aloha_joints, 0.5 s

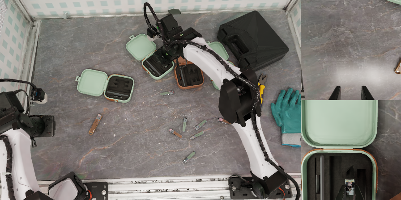R joints 31 142 128 -51 -5 -8, 492 3 42, 30 28 -91, 63 -77 -3, 11. L joints 29 67 47 -54 9 29, 214 394 102, 33 0 -95, -1 -100 0, 28. Camera -20 47 880, 37 1 -93, -3 -100 -2
[0.510, 1.164, 0.826, -0.948, 0.163, 0.505, 0.31, 0.542, 2.481, 2.240, -0.891, -0.092, -0.132, 0.12]

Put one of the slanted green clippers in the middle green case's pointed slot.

[0.510, 1.164, 0.826, -0.948, 0.163, 0.505, 0.31, 0.534, 2.484, 2.244, -0.847, -0.068, -0.120, 0.04]
